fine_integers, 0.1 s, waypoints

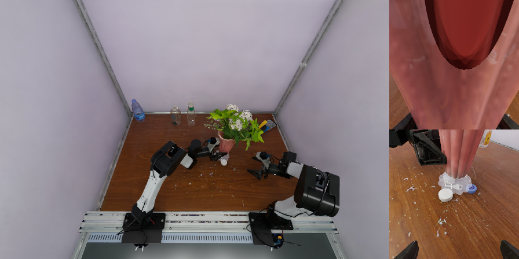R 271 -264 86, 46 77 -43, 85 -52 -1, 89. L 364 -108 103, 21 -98 -3, -98 -21 5, 69. Camera -128 61 891, 63 0 -78, 0 -100 0
27072,-26380,8648,-19998,-11107,-12455,8939,36369,-10759,10347,14059,-10789,13061,6875

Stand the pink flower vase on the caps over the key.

27061,-26365,8720,-19951,-11135,-12461,9051,36767,-10158,9947,13705,-10718,13586,2775
